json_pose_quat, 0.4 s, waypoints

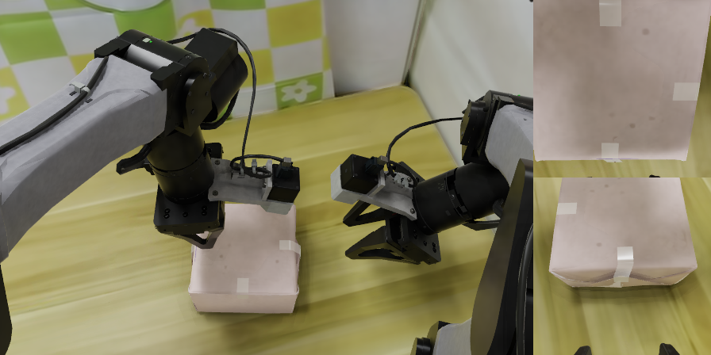R 194 -193 96, 22 70 -68, 96 -29 0, 40. L 237 -25 115, -7 -11 -99, -97 26 4, 32. Camera -125 0 726, 55 -15 -82, -26 -97 0
{"right": {"position": [0.194, -0.193, 0.096], "rotation": [0.236, -0.737, -0.545, -0.324], "gripper": 0.040}, "left": {"position": [0.237, -0.025, 0.115], "rotation": [0.063, 0.610, -0.790, 0.024], "gripper": 0.032}}

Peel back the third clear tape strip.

{"right": {"position": [0.187, -0.199, 0.097], "rotation": [0.235, -0.739, -0.554, -0.302]}, "left": {"position": [0.244, -0.010, 0.102], "rotation": [-0.058, 0.601, -0.795, -0.046], "gripper": 0.036}}
